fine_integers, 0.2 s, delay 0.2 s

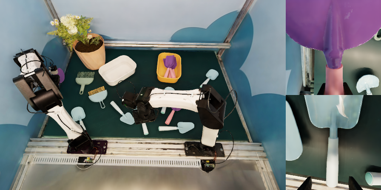R 126 14 68, 0 0 -100, 24 -97 0, 51. L 284 517 113, -1 0 -100, 14 -99 0, 22. Camera -189 27 820, 54 -1 -84, 2 -100 2
12596,1444,6793,-31149,-3840,27,5085,28437,51743,11340,31330,2213,-233,2185

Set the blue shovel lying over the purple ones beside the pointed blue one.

12453,1175,6621,-31276,-3859,139,5201,28417,51739,11315,31325,2201,-241,924
